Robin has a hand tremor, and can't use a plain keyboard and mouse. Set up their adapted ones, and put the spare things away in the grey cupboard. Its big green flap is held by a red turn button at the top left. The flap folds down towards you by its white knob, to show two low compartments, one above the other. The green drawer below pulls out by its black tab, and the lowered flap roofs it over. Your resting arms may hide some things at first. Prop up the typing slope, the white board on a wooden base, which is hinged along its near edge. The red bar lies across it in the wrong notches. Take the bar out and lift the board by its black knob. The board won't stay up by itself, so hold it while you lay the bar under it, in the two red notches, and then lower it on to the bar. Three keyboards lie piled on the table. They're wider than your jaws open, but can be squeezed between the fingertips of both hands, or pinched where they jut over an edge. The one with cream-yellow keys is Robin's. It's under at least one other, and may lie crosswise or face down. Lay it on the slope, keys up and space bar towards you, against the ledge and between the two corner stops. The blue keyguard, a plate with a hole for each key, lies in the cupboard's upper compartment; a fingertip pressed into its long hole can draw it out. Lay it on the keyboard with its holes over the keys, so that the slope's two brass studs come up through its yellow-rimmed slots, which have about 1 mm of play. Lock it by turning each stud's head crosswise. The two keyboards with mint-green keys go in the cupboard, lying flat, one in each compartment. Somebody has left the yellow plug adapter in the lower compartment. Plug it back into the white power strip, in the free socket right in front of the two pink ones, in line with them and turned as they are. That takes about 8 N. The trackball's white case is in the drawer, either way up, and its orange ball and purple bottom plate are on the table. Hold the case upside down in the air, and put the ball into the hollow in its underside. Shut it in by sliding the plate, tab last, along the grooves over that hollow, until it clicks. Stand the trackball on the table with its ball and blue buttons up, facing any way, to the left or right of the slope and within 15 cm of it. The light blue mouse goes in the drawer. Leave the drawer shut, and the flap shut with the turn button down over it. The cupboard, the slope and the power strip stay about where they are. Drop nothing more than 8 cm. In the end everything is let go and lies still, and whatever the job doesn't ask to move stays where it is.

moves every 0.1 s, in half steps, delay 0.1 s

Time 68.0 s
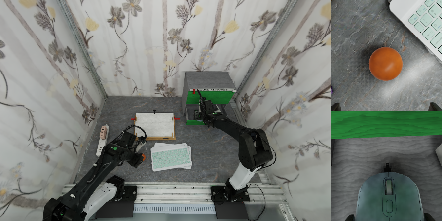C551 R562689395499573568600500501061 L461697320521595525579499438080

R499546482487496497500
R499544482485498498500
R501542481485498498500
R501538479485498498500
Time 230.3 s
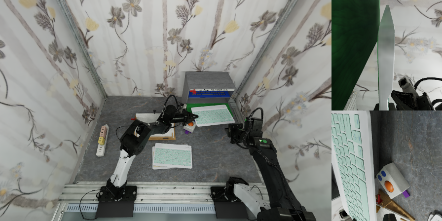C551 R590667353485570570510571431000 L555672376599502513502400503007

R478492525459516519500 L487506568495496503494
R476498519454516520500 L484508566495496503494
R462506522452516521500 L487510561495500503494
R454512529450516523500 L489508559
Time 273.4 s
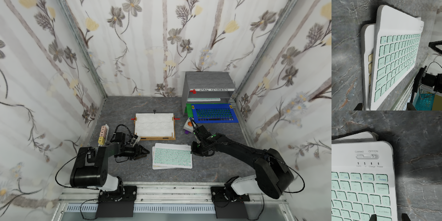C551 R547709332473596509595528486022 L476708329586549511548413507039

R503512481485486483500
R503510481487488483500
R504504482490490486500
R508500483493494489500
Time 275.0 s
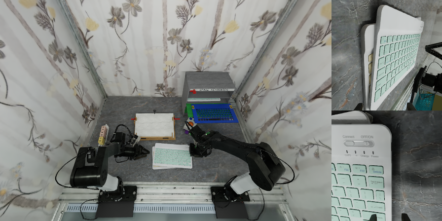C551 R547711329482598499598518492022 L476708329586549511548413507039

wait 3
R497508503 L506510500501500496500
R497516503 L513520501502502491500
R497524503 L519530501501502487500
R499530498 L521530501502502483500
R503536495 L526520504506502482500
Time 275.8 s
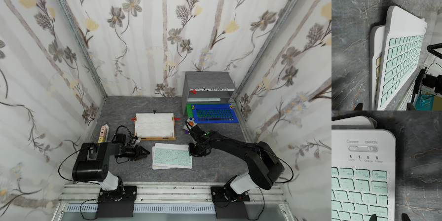C551 R545712330481598500598519493022 L477713328588547511546412509039

R504538493 L527512507508502483500
R504530493 L527502509509502487500
R504522493 L528498511508502490500
R498514494 L520498507505500495500
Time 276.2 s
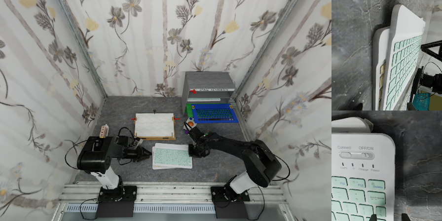C551 R545715330481598500598519493022 L480715329590542511541409507039

R494514493 L511498503
R490514492 L506500500
R486510495 L504500499
R485506500 L503502495
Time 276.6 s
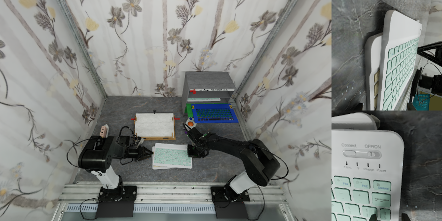C551 R544716329482598499598518495022 L482714330591540512540408505039

R483502505 L504502493
R480502503500506500500 L502502493
R478502504 L503502495
R478502504
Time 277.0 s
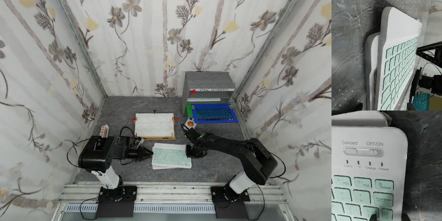C551 R542717329483598499598517495022 L482715330591540512540408505039

R478502504499506502500
R479502506499506502500
R476502504
R482504503
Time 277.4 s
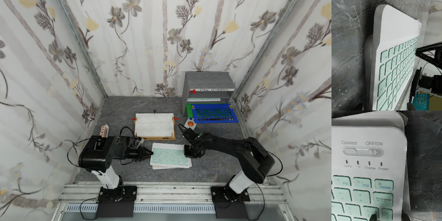C551 R539717329483599499598517494022 L482715330591540512539408505039

R488502501
R494502502
R495502503
R494502502
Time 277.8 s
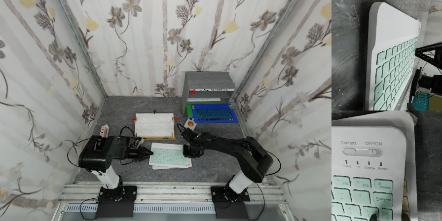C551 R538717329483598499598517494022 L482715330591540512539408505039

R494502502
R494502502
R494502502
R496502501
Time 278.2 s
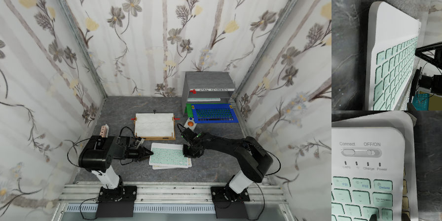C551 R538717329483598500598517492022 L482715330591540512539408505039

R496502501
R497502503
R497502503
R497502503
R497502503
R497502503
R497502503
R497502503 L500490500500500492500
L501480502500500485500
R499500502 L511472501504500476495
L520464499508504467495
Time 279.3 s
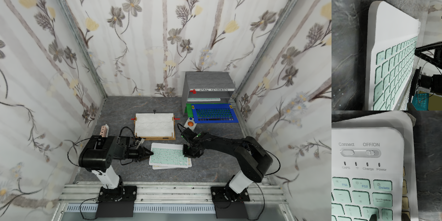C551 R538717330483599499598517492022 L482715330591539512538408505038

L527454501512504460489
L532444510519506456491
R502500499 L526450512518506466495
L518458512515506479500
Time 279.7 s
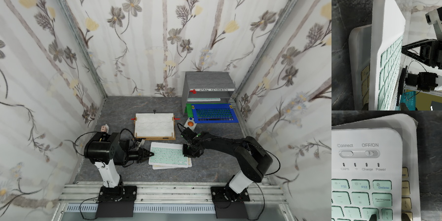C551 R537716330482598500598518492022 L485712328596524513523403504027

R503500497 L509468512512502489474
R503502497 L505472511511502493474
R505502495 L504476509511502493490
R505504495 L502490508506500498494
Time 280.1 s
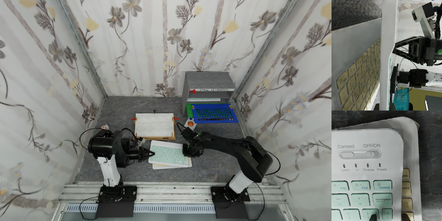C551 R537716331482598501598518492022 L486709329598517513517402501007

R505504495 L502490508506500498494
R505504495 L502492508506500498494
R523484494 L502492508
R542464493 L502494506
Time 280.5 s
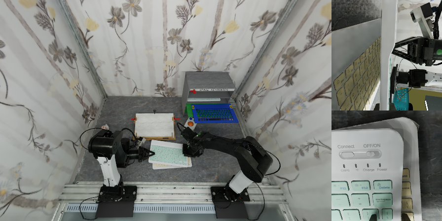C551 R537716331482598501598518492022 L486709329598517513517401500007

R563452490 L501486504
R576448484 L499478504
R579456477497496497500 L497474505
R572472467494494493500 L497474503
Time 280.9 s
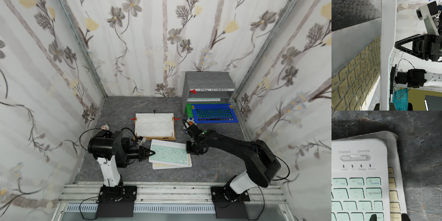C551 R542709333479598504597521490022 L487707330598516513516401499007

R565482462490492492500 L496482501
R552488463490494492500 L498490499
R541492468492494494500 L497488503
R529496470492494494500 L496484507
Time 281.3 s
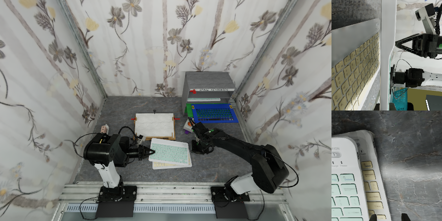C551 R549706332480598503598520491022 L487704330598516513516401498007

R525498471493496496500 L497480511
R524498473493496496500 L495480514
R522498475495498495500 L495482512
R519496478495498497500 L495482512
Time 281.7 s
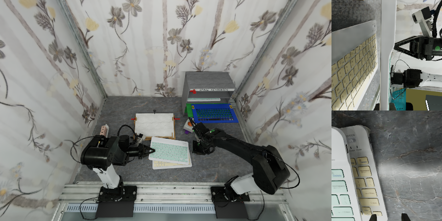C551 R550706330481598501598519492022 L487701331598516513516401499007

R513498486 L496486507
R507500494 L497490505
L497494503
L495494503
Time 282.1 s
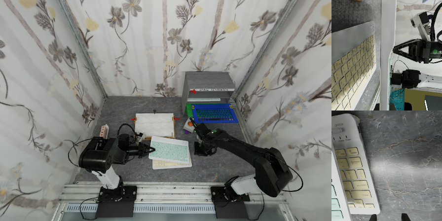C551 R552706329482598500598518492022 L487700332598516513517401500007

L495494505
L495492505
L497492503
L499494502
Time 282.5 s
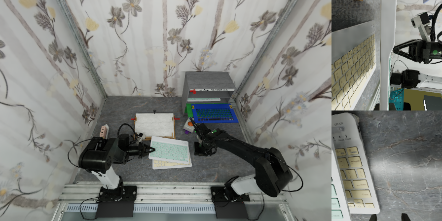C551 R552706329482598500598518492022 L487700332598517513517401501007

hold
hold
hold
R509496502508500498505
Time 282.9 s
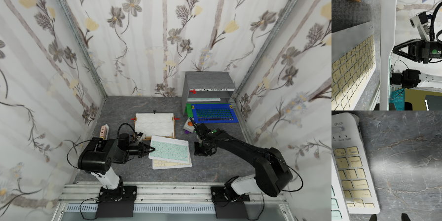C551 R552706329482598500598518492022 L487700332598517512517401499007

R519492503516500498505
R533484506526502497511 L499480502501498502494
R543472514538502496508 L500462506501496502494
R550464524546502492515 L494434508503490503494
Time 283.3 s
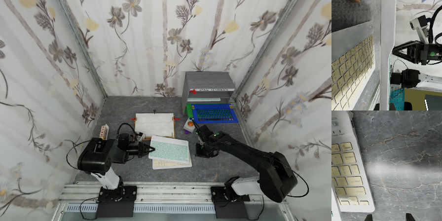C551 R555705327482598505598519493031 L487698332598516512517401498007

R556460531551502491511 L488424509502486506494
R545468530543502489507 L487446505493486506494
R541468531541502489511 L492450508489484507494
R537466532539502490511 L497454511484482508494
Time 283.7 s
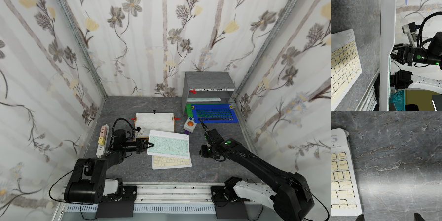C551 R562700328483595525598518496046 L486684333598515516517402489007

R539464531541504489506 L498442515486480508494
R540456533543504491511 L506428521491478506494
R540454535543504491511 L511428526491476506494
R538456533541504489507 L515438527489476505494
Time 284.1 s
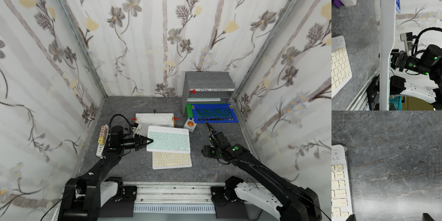C551 R567695331486589543599516499065 L486671334596516523519402489007

R536454534543504489511 L528440536488476503494
R534452535543504491511 L536442544492474500494
R534450535543504491506 L542444551494472500494
R532446537543504491511 L551448559497470497494
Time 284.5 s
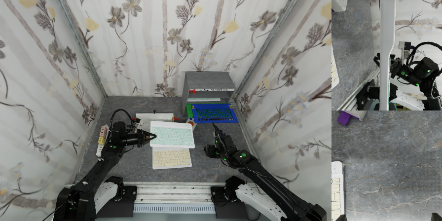C551 R571691333488582556599513501075 L491663336595518526520402493007

R529444538543504491511 L558452570500468494494
R528442536546504492507 L565454576502466491494
R523454531536504495500 L544460567504468493494
R523450531536504495508 L545458569509468487494
